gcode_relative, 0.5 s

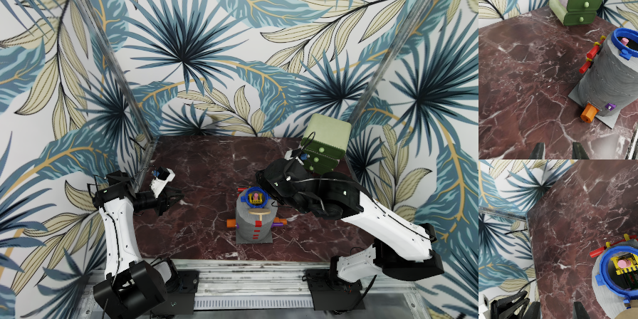R 222 -14 390, 70 38 -60, -24 -68 -70, 24. L 239 265 253, 45 -74 -50, -78 -60 19, 20. Camera -99 68 890, 61 -2 -79, -1 -100 2

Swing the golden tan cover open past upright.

T1 G91 G1 X-5.1 Y-12.3 Z-111.1 A-36.0 B10.5 C8.6 S25.1
T2 G91 G1 X0.0 Y0.0 Z0.0 A0.0 B0.0 C0.0 S20.9
